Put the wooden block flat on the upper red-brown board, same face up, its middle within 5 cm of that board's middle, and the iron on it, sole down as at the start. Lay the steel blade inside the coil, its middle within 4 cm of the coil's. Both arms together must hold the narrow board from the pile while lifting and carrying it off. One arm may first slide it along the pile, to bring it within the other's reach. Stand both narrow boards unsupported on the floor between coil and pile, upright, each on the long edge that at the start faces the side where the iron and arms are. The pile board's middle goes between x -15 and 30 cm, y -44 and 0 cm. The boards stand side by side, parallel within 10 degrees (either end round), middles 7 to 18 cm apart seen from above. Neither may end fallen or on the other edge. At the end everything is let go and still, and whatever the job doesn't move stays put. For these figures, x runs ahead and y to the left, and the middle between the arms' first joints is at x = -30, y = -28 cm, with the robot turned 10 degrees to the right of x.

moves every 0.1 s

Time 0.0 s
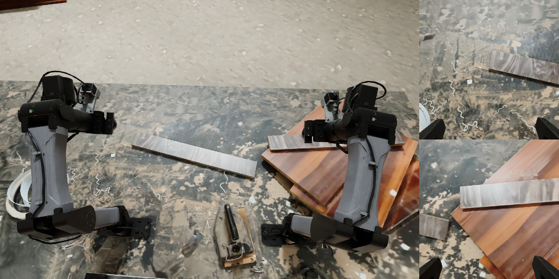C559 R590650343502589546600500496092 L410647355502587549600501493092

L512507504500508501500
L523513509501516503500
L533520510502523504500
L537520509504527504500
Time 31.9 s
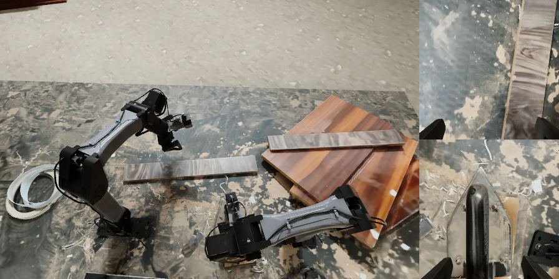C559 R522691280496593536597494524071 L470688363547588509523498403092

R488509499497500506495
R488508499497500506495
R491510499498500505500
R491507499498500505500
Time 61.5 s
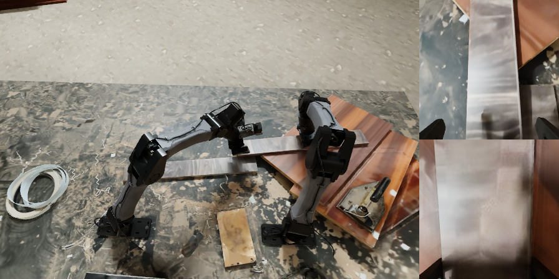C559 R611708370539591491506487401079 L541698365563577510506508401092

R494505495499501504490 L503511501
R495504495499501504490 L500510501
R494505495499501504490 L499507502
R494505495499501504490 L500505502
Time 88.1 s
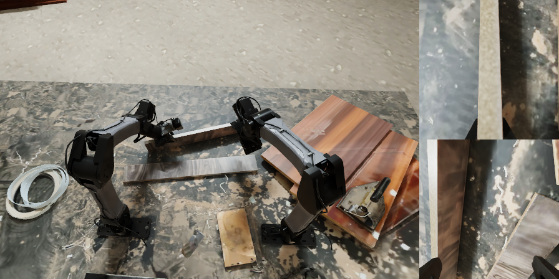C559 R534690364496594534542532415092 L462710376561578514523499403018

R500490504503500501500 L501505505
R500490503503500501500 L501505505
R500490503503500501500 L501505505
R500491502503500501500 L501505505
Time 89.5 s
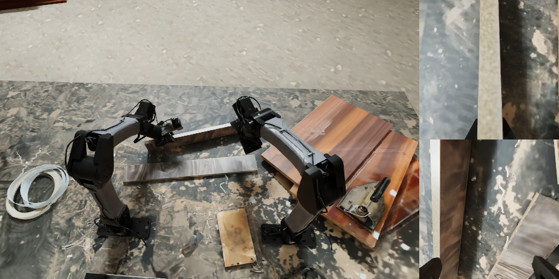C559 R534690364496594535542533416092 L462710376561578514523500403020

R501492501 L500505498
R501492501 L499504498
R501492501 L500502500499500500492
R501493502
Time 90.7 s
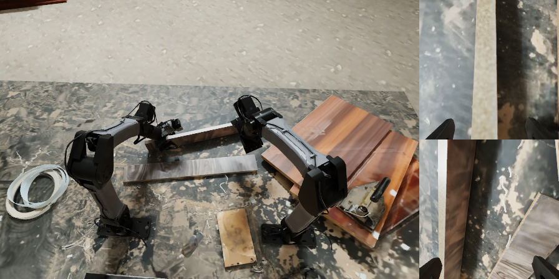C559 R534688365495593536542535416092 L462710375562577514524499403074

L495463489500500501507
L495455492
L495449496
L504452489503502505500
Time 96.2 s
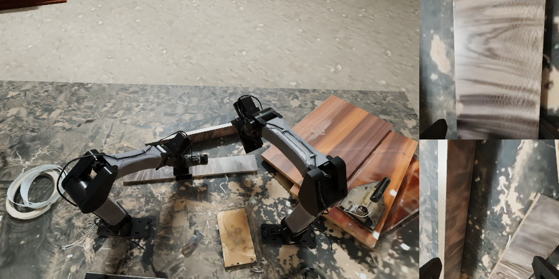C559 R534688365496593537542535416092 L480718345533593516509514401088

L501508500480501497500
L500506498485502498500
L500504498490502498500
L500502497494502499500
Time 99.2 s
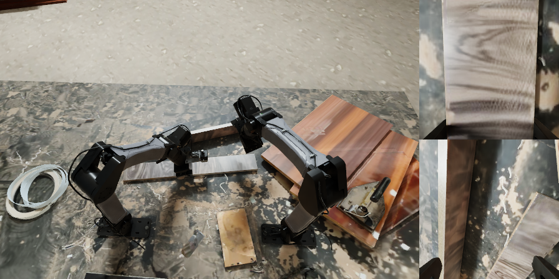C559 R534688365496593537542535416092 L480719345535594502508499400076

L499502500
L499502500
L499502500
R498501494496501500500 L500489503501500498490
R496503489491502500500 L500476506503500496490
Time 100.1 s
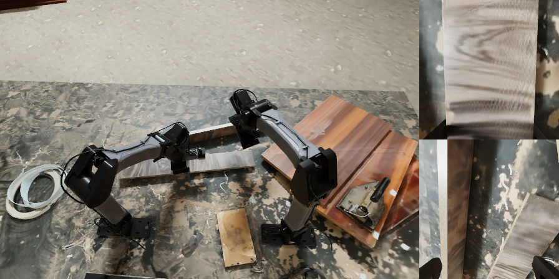C559 R532687367497596529539527412092 L477714347532594510510507401076

R487504480479505502496 L517450530533494497490
R487505479479506502500 L519457532535493497490
R487505479479506502500 L519462534536491496490
R486504479479506502500 L516462534538490496490
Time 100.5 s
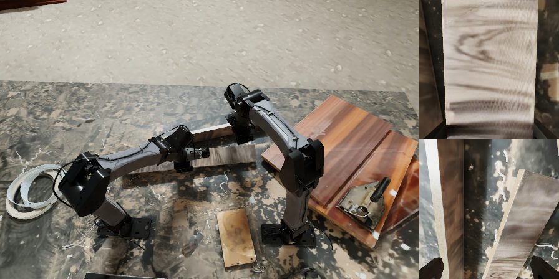C559 R528687369497599517535517408089 L480710351527591531510529405076

R485504480481505504500 L516460534539489495490
R485504480483505505500 L517455535541489494490
R486504478484505505495 L517453535542489492490
R486502478485505506495 L516451534543489492490
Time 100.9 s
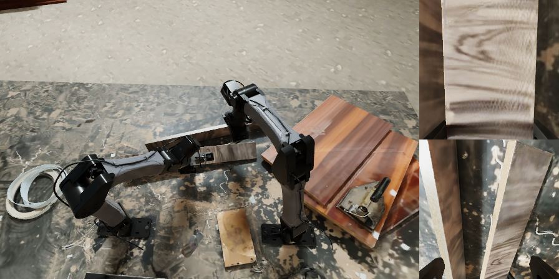C559 R524687369493599509531510406086 L482710354521583552509551415076

R485502479485505507500 L512454529542490493490
R485503479485505507500 L509455526542491493490
R484503480485504507500 L507460522541492494490
R485503480485504508500 L506464519540493495490
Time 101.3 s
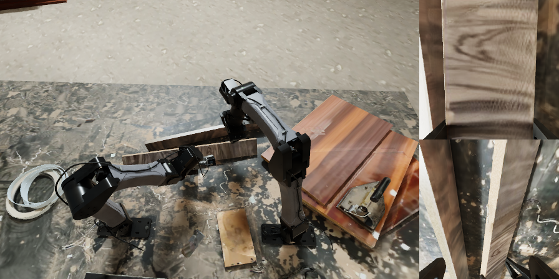C559 R520687369487599503528507404085 L483709356519567572508572431076

R485503480484504508500 L505470516538493496490
R486502480484504508500 L503475514535493497490
R484509483484504505500 L500480511531494498490
R483516484484503502500 L496483508528494500490
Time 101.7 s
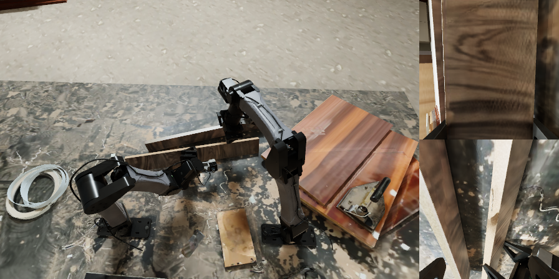C559 R516688369482598498527503404085 L485711357520550584507585448076

R483522484485503500500 L493488505525495502490
R482524481486502500500 L490494502523495505490
R486522479486502499495 L489494501518495505490
R489520481487503499495 L487498500512495503490
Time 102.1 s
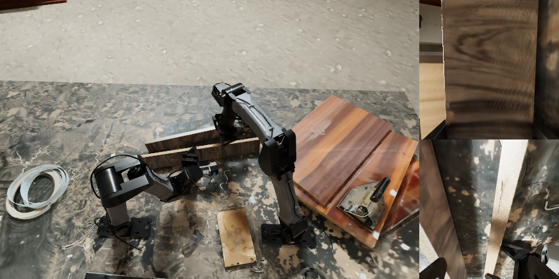C559 R512695368483598491527496404081 L486712358519535591505593463076

R492522484487503498495 L487498498507495502490
R494522485487503497500 L488499498505495502490
R495515486488503498500 L488499498504495502490
R497513483489503499492 L488499498504495502490
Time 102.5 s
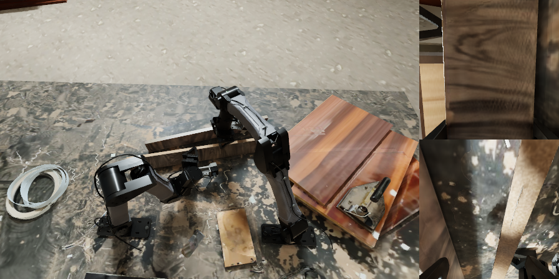C559 R510702369485598487526491404078 L486712358519534592505594465076

R499511481489502499492 L488499498504495502490
R499512480489502499495 L488499498504495502490
R499512480489502499500 L488499498503495502490
R499515480488502498491 L487499498503495501490
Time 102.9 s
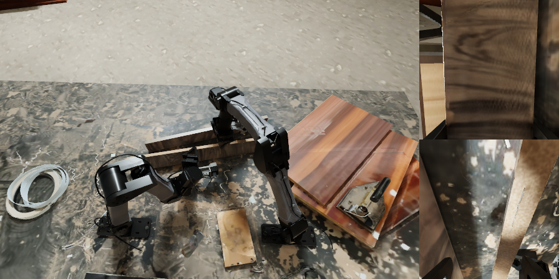C559 R510703369486598486526490404068 L486712358519533592505594465076

R499517481488502498491 L488499498503496501490
R499518481488502498495 L488499498503496502490
R499517481488502498500 L488499498503496502490
R499514481489502498500 L488499498503495501490
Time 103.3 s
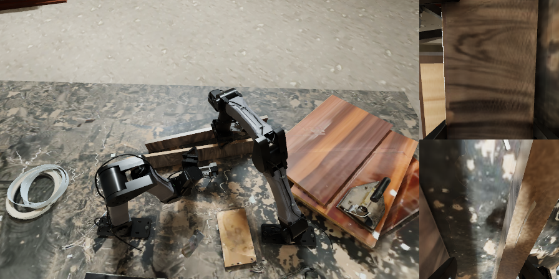C559 R510706369487598484526487404062 L486712358519533592505594465076

R499511482489502498500 L488499498503496501490
R498508482490503499500 L488499498503496502490
R498506482491503499500 L488499498503496502490
R498504483491503499500 L488499498503495501490
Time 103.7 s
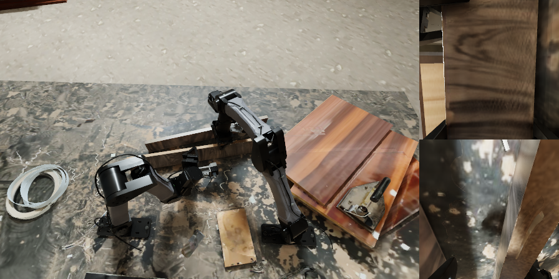C559 R510708368488598482526486404062 L486712358519533592505594465076

R498504483491502500500 L488499498503495501490
R498504483491502500500 L488499498503496502490
R498504483492502500500 L488499498503496502490
R498504483491502500500 L488499498503495502490
R498504483491502500500 L488499498503496501490
R498504483491502500500 L488499498503496501490
R498504483491502500500 L488499498503495501490
R498504483491502500500 L488499498503496502490
R499504484492502499500 L487499498503495502490
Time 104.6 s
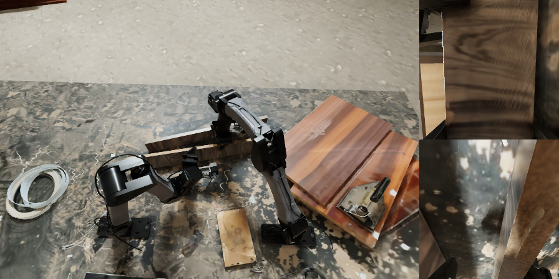C559 R510708368487597480525484405062 L486712358519533592505594465076

R500503485493502498500 L488499498503496501490
R502502488495501498500 L488499498503496501490
R503502491496501498500 L488499498503495501490
R504502492496501498500 L488499498503495502490
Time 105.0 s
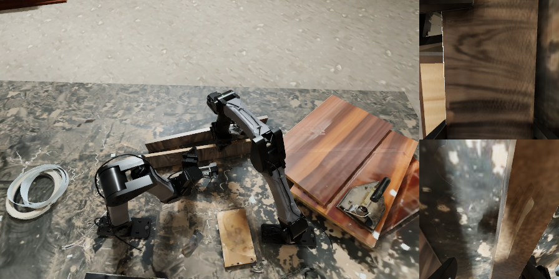C559 R509708366487597478524482405062 L486712358519533592505594465076

R504501493496501499500 L488499498503496502490
R504501493496501499500 L488499498503496501490
R504502493496501498500 L488499498503496501490
R504502493497501498500 L488499498503495502490
R504502493497501498500 L488499498503496502490
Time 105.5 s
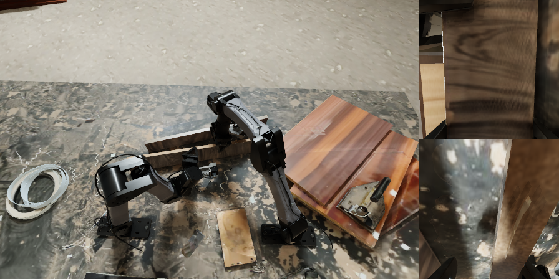C559 R509708366487597478524481405062 L486712358519533592505594465076

R504502494497500498500 L488499498503496501490
R504501494497500499500 L488499498503496502490
R503500494 L488499498503495502490
R503500494 L488499498503495501490
R503500495 L488499498503496502490
R504501495497500499500 L488499498503496502490
R504501495 L488499498503495501490
R504501495 L488499498503496502490
R504501495 L488499498503496501490
R503501495 L488499498503496501490
R503501495 L488499498503495501490
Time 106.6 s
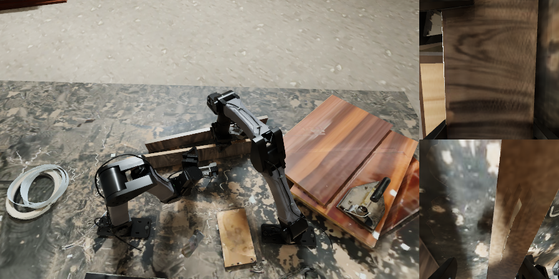C559 R509709365487596477524480405062 L486712358519533592505594465076

R503501496 L488499498503496501490
R503500497 L488499498503496502490
R503501497 L488499498503495502490
R502501497 L488499498503495501490
R502501497 L488499498503496501490
R502501497 L488499498503496501490
R503501497 L488499498503495501490
R503500497499500499460 L495500498502498501490
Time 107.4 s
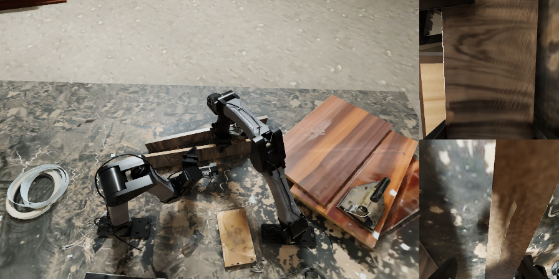C559 R509709365487596476524479405052 L486712358519533592505594465076

R503500496499500499460 L501502499500500500490
R503499496499500499460 L501500499
R501499502502500500478 L500499500
R501499503503499500481
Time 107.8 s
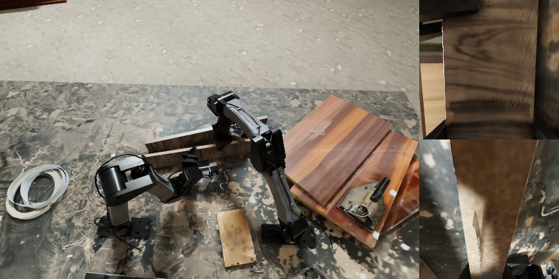C559 R510709363488595473522476405020 L486712358519533592505594466076

R500499503503498500481
R500499503503498501481 L499502499
R500499503503498501490 L499505498
R499495502503498502490 L497507498497499499508
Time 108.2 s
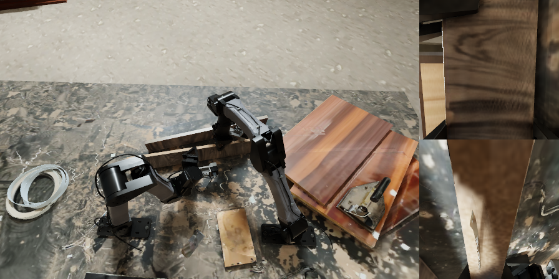C559 R510709363488595473521476405020 L486712358519533592505594466076

R498492502504498503490 L496509498493499499500
R497488501504497504490 L496510498489500498517
R496485501504497505490 L495509499486500497517
R494480501506497506484 L494509498481500496511
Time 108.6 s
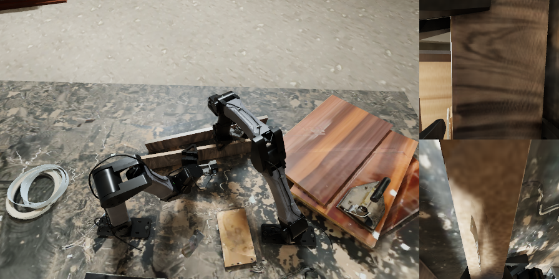C559 R510709362488595472521475405018 L486710359518535592507593463091

R493473500506497508484 L492512497476501496500
R493473500506497508484 L493503489479501497500
R493472500506497508490 L494494480483500498500
R493472500506497508490 L495489468488499499500
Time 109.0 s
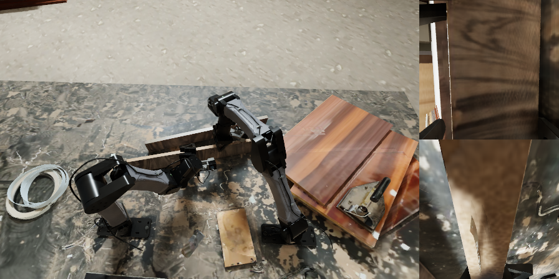C559 R510709362488595472521475405018 L484711357520553583507583445092

R492471502506497508490 L498484464492498497500
R491470504506497509490 L498481461490495494500
R490470505507497509490 L493481462487492492500
R489471506509497509490 L491477467483488490500
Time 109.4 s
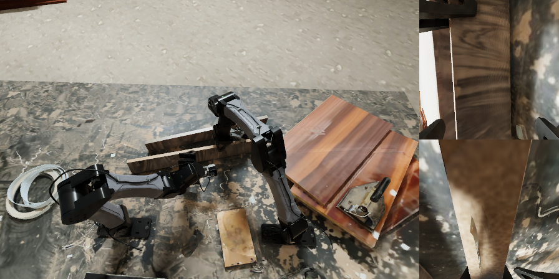C559 R511709362488595472521475406018 L485707347521561577508577437092

R488471507510497509490 L491476468479487490500
R488472507513498509490 L494480472480488491500
R487472506515498510490 L495485475482490493500
R486472507518498511490 L492492475485491495500
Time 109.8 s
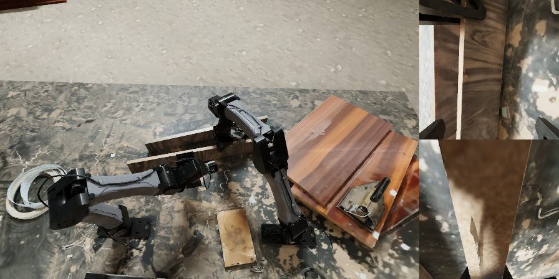C559 R511709361488596475521478405018 L485700340519573565522562424092

R485472510519498511490 L491493474486492495500
R485472511522498512490 L494489467484491492500
R485473512524499513490 L498485462481490490500
R486474510524499513490 L506483458479488488500
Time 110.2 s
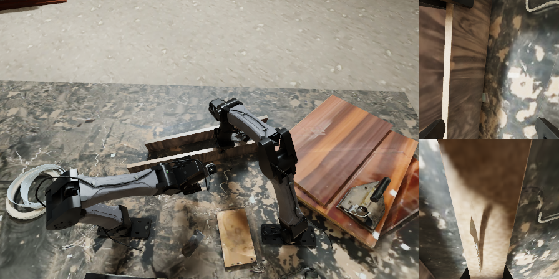C559 R511709359486598483523486404018 L484699333518582555528549418092

R486475510523499512490 L510485456477488488500
R487477510521500512490 L513489453476487489500
R487480510518500511490 L515493452475487491500
R488482511515500510490 L516497452476485492500
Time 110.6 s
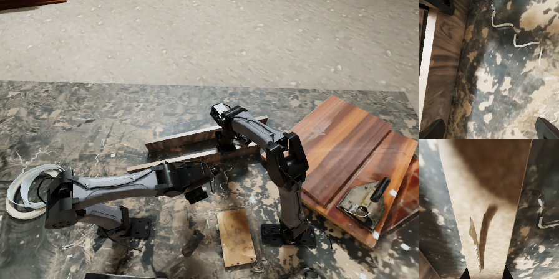C559 R512709357483598494524499403018 L490694319524590535542523412092

R488485512512500508490 L517501453476484494500
R489487512511500507490 L516504453479481496500
R490490511510500507490 L517504453482479497500
R493493509509500505490 L518504453486476498495
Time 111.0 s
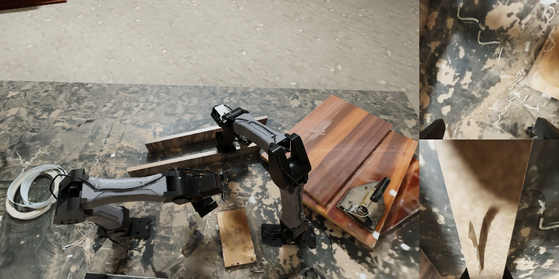C559 R512709357482598497524501403018 L497695306524595521555504417091

R495496509508500503490 L517505455489473500495
R495496509507500503490 L510504469492477500500
R496499509506500502490 L509504471494476501500
R498501507506500501490 L509504469495475503500
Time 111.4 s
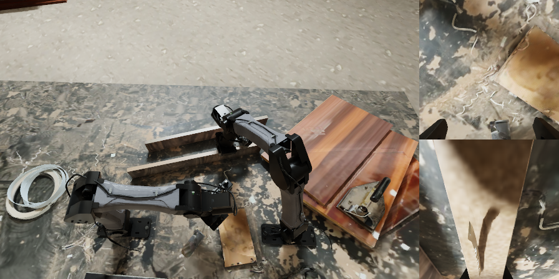C559 R512709357482598497524502403018 L503696294521596516570496429087

R499502507506500500490 L510503472497479503500
R498502507506500500490 L510505469497478503494
R498502507506500500490 L508506470497475504494
R497502507505500501490 L507504474498478503500
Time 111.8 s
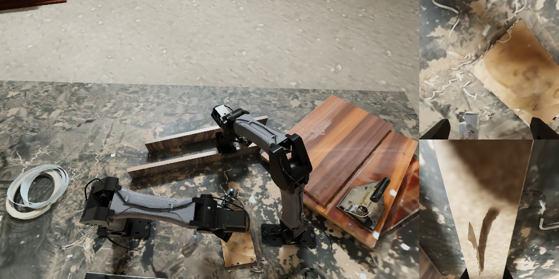C559 R512709357482598497524502403018 L509697284517598514582494443082

R497501507505500501490 L508506471498478504500
R497501507505500501490 L507506469497476505500
R498501507505500500490 L506505473498479505500
R497502507506500500490 L506507470497478505494
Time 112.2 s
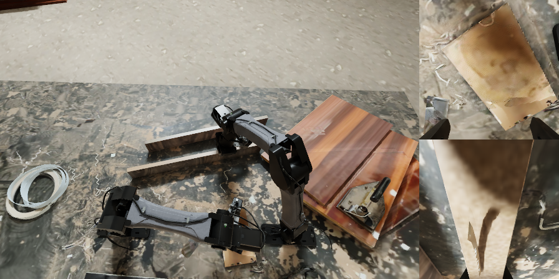C559 R512709357482598497524502403018 L516699274513598512591493460080

R497501507505500500490 L504507468497477506494
R497501507505500501490 L503506473498480506500
R497501507505500501490 L503508471498480506500
R497501507505500500490 L501508472498479508500
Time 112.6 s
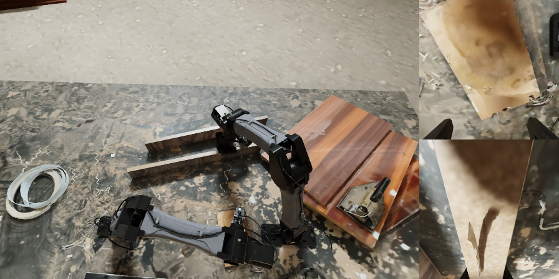C559 R512709357482598497524502403018 L520700266510599510597493475076

R497501507505500500490 L504508471498479507495
R497501507505500500490 L503509470498480508495
R497501507505500501490 L500509472499481508500
R497501507505500501490 L501509473499481508500
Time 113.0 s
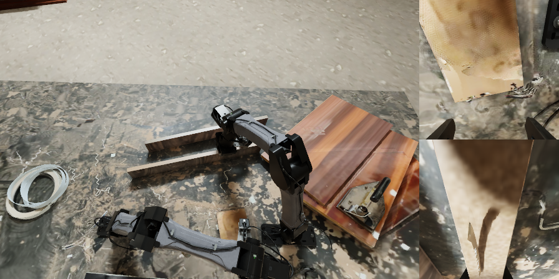C559 R512709357482598497524502403018 L528701255507600505600493495072

R497501507505500501490 L495508482500486508500
R498501507505500500490 L492512486501488509500
R498501506505500500490 L490514488502490509500
R498502506505500500490 L494515487502491508500
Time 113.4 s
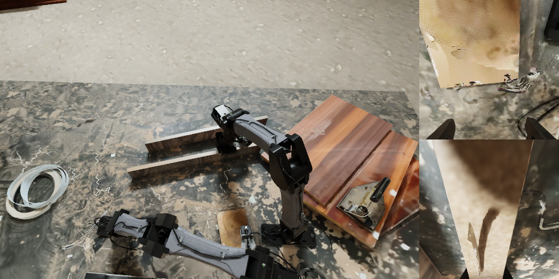C559 R512709357482598497524502403018 L531703250505600503600495506072

R498502507505500500490 L492515488502493507500
R498501507505500500490 L488515491503496507500
R498501506505500500490 L486514494503497506500
R498501506505500500490 L487514495503498506500
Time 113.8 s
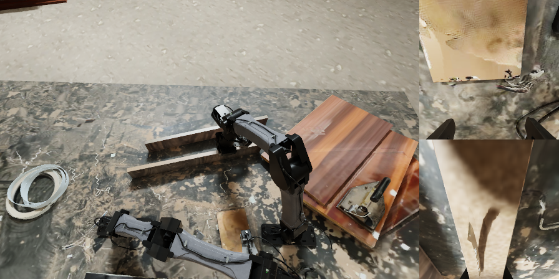C559 R512709357482598497524502403018 L532705248503600502599496510072

R498501507505500500490 L487517495503499506500
R498501507505500500490 L488519495504499505500
R498501507505500500490 L489522495504499505500
R497501507505500501490 L491518495503499504500
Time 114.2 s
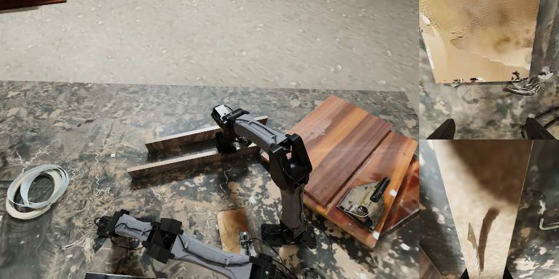C559 R512709357482598497524502403018 L531707247501600503599498510072

R497501507505500501490 L493514496503499503500
R498501506505500500490 L493513498503499503500
R498501506505500500490 L492513498503499504500
R498501506504500500490 L492513498503500504500
